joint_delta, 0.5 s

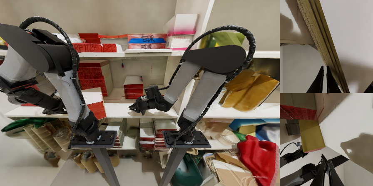R joints 50 85 12 46 -19 80, 170 60 64, 29 86 -43, -12 -41 -90, 10. L joints 80 87 55 -73 25 76, 104 399 89, 37 -32 -87, 5 -93 36, 9. Camera -247 0 413, 87 0 -49, 0 -100 0

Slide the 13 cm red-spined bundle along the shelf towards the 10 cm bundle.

R500500500500500500499 L481472469441517502501
